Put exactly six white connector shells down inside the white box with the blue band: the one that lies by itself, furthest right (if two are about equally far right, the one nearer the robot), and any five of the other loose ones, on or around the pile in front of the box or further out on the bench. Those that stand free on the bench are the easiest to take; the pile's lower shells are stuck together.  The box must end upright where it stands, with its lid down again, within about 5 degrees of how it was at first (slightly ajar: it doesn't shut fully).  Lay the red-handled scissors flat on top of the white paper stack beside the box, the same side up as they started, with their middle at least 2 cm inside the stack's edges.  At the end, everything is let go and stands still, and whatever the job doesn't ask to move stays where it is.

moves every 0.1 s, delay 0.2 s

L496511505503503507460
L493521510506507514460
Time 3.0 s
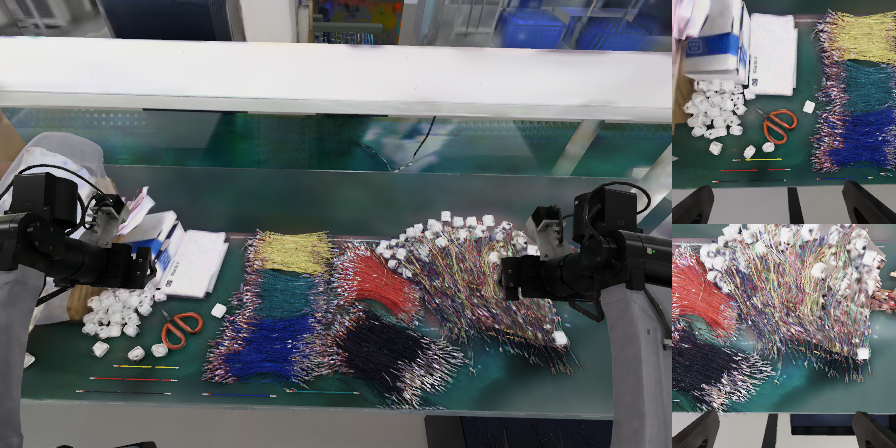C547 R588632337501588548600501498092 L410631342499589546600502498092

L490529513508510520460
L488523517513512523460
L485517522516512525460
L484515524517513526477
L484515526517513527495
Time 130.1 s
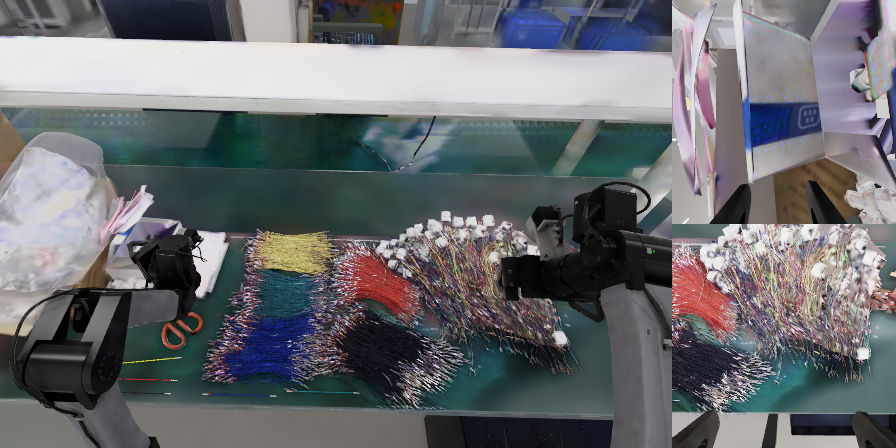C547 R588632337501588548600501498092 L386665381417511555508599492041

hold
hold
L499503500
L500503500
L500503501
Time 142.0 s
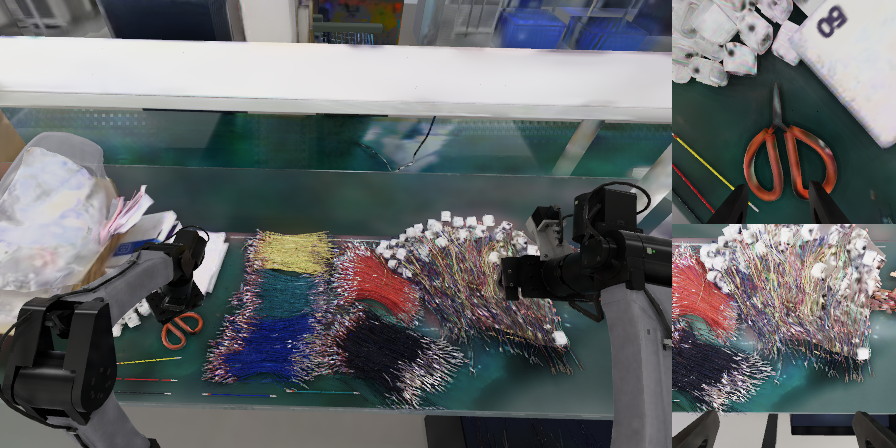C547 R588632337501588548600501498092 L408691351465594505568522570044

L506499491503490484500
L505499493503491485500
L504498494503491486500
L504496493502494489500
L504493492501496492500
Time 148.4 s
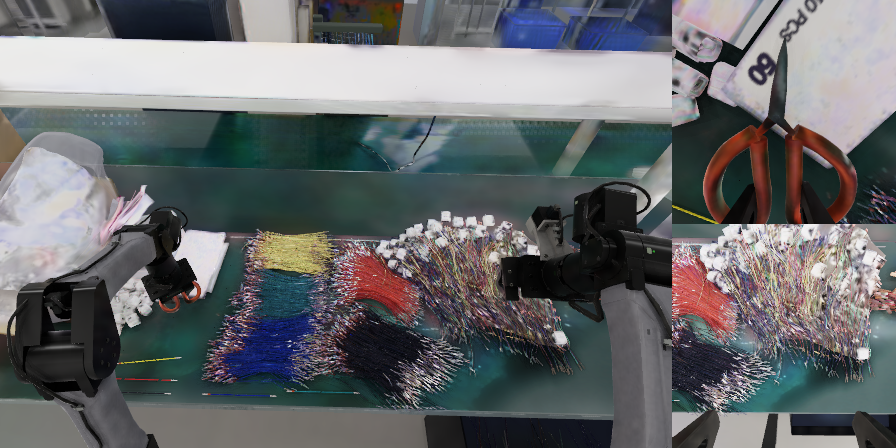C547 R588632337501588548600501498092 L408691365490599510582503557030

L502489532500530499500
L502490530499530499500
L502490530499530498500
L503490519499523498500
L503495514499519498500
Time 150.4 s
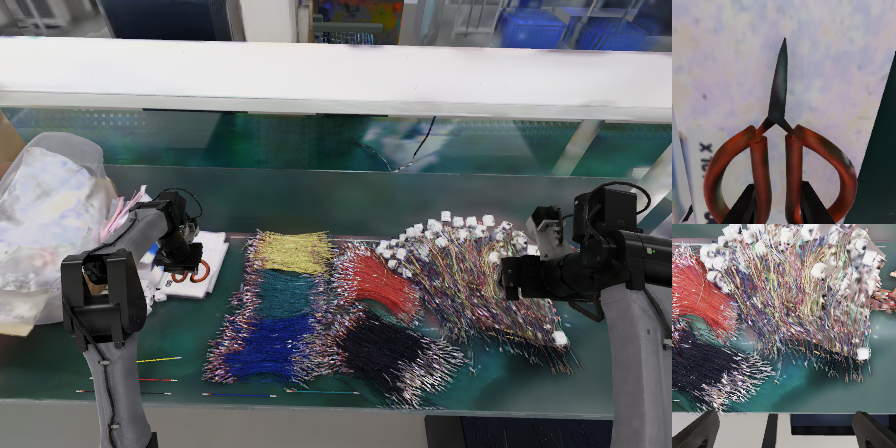C547 R588632337501588548600501498092 L406697387496599511600504502030

L503497504502501498500
L503497503
L503497503
L502497503
L502497502
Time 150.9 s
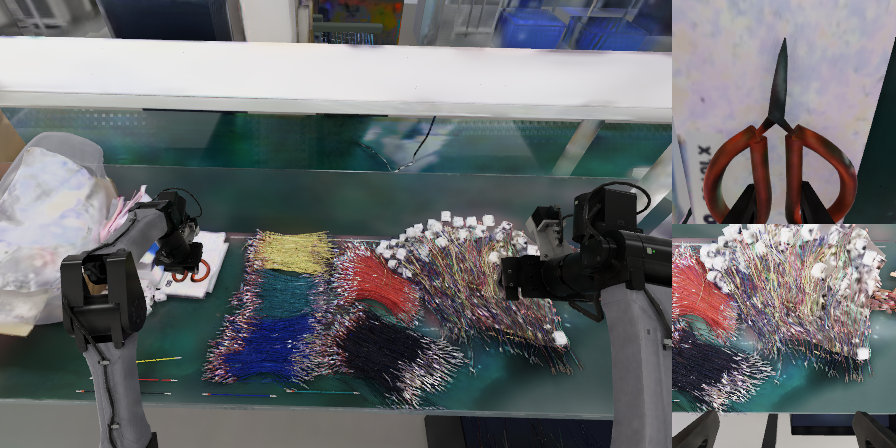C547 R588632337501588548600501498092 L407697387497599512600503501030

L501497501
L501497501
L500497501
L500497500
L500498500
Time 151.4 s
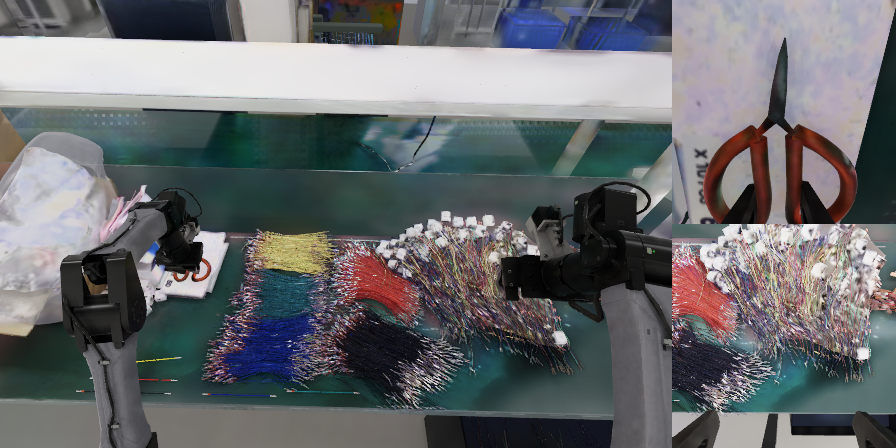C547 R588632337501588548600501498092 L407697388498599512600502501030

L500498500
L500498500
L500498500
L500498500
L500498500
L499498500
L499498500
L499498500
L500498500
L499498500
L499498500500500500514
L499498500500500500513
L500498500500500500507
L500498500
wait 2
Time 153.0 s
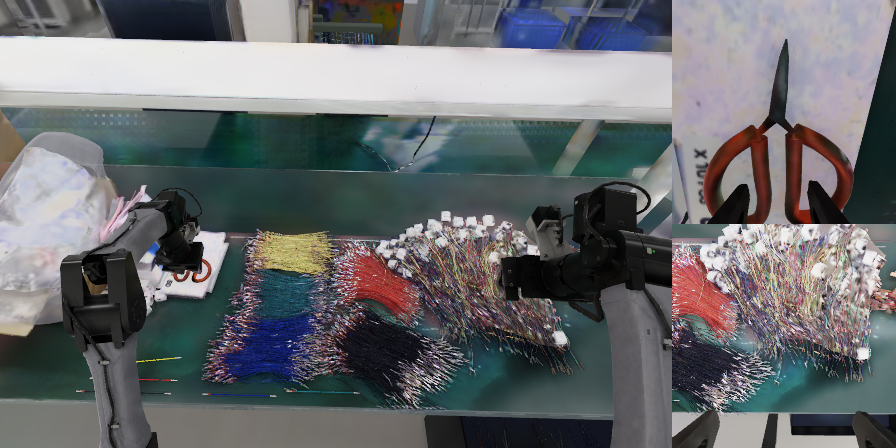C547 R588632337501588548600501498092 L407697388498599512600502501043

L500486499
L500475498
L501459491
L502448482
L506443469
L509443460
L512448450496500500500
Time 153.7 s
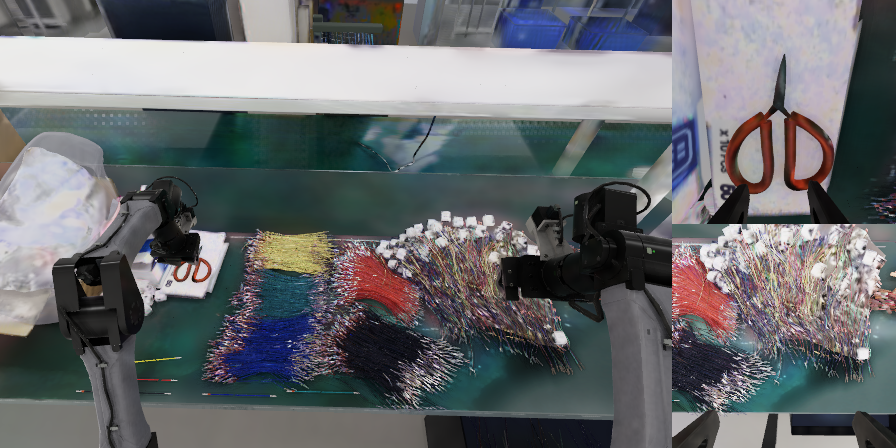C547 R588632337501588548600501498092 L407686388498599515600502501043

L513456444495500500500
L511478454493500499500
L507497469492499499500
L503510482492499499500
L502515487492498499500
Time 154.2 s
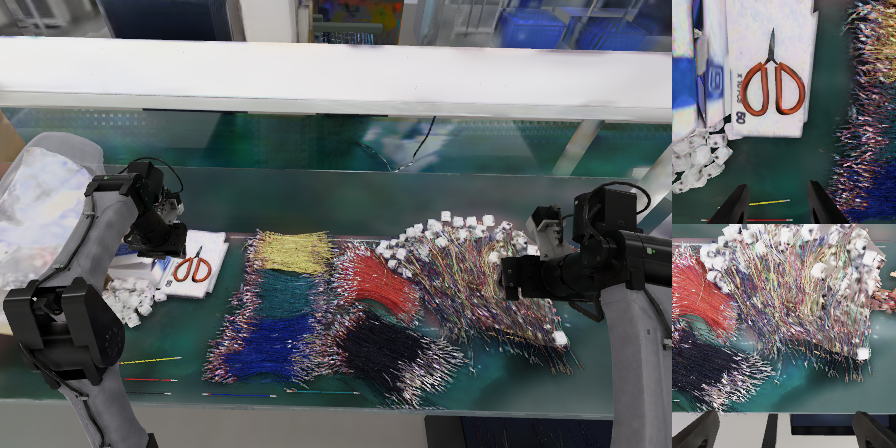C547 R588632337501588548600501498092 L410663375497598520600503500043

L502514489493498499500
L502513490494498500500
L502511492495499500500
L501507495496499500500
L500503499
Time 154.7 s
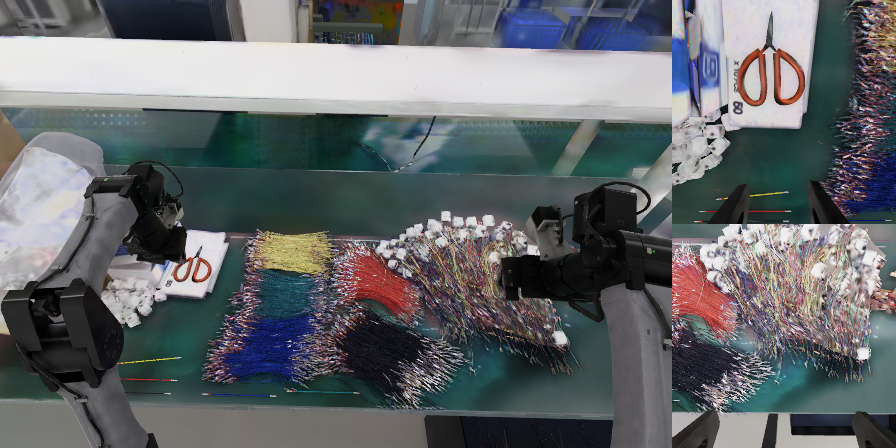C547 R588632337501588548600501498092 L411665372498599516600502500043

L500502500
L500502501
L500502502
L499502502
L499502502
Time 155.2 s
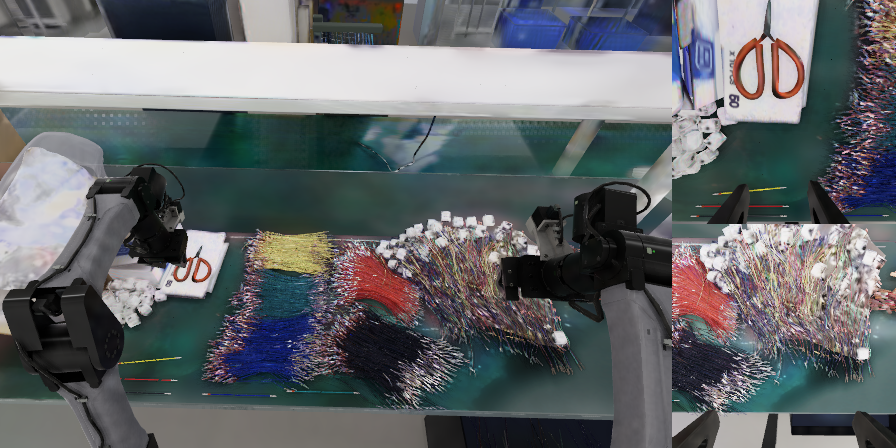C547 R588632337501588548600501498092 L411666370498599513600502501043

L499501502
L500500502
L500499502
L500498502
L500498502
L500498501
hold
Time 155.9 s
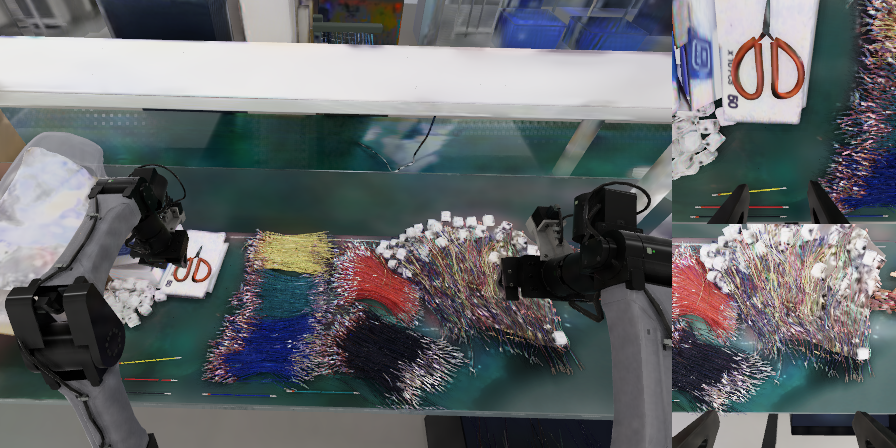C547 R588632337501588548600501498092 L411667371498599513600502501043

hold
hold
hold
hold
hold
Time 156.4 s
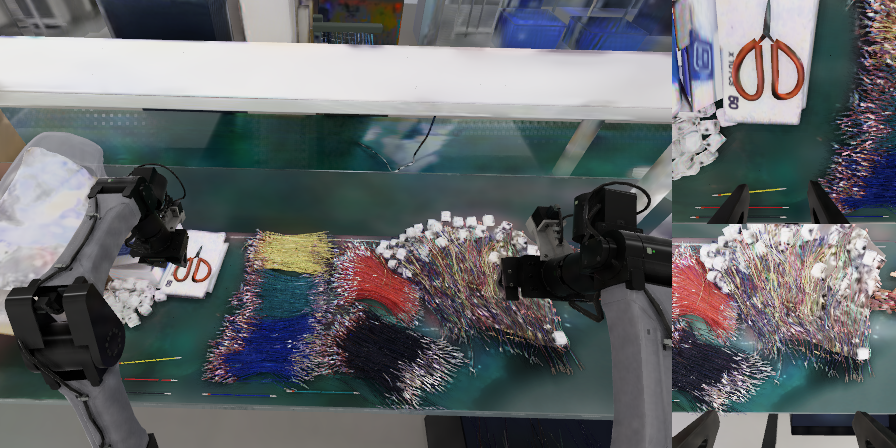C547 R588632337501588548600501498092 L411666371498599513600502501043

hold
hold
hold
hold
hold
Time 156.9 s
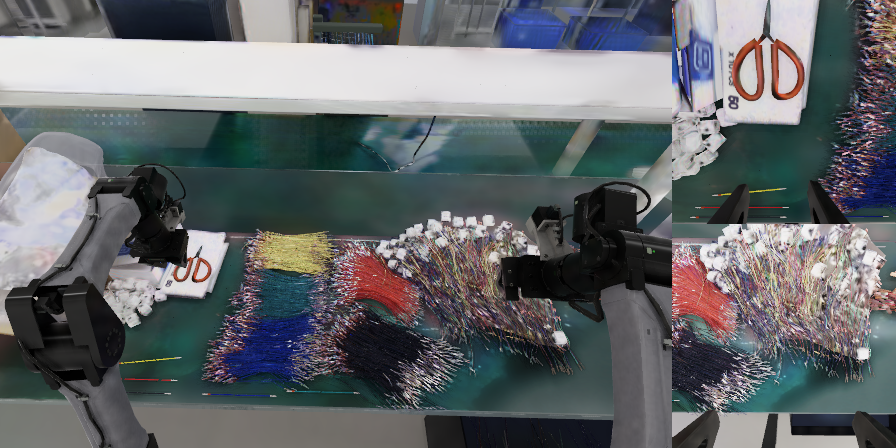C547 R588632337501588548600501498092 L411666371498599513600502501043

hold
hold
hold
hold
hold
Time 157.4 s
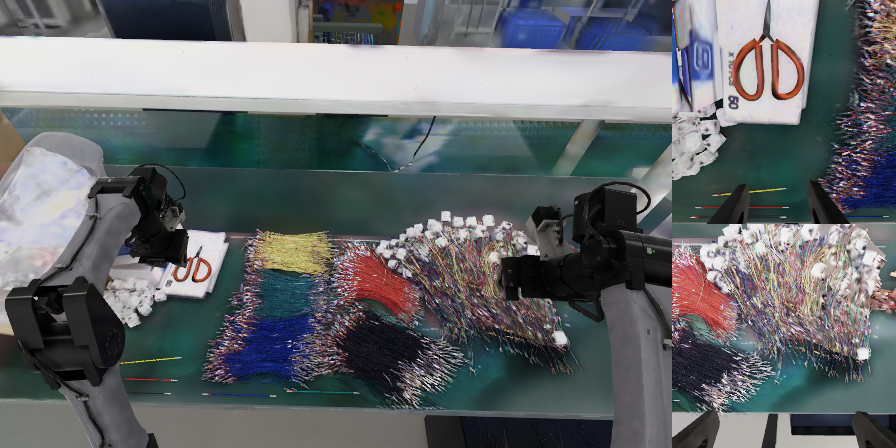C547 R588632337501588548600501498092 L411666371498599513600502501043

done
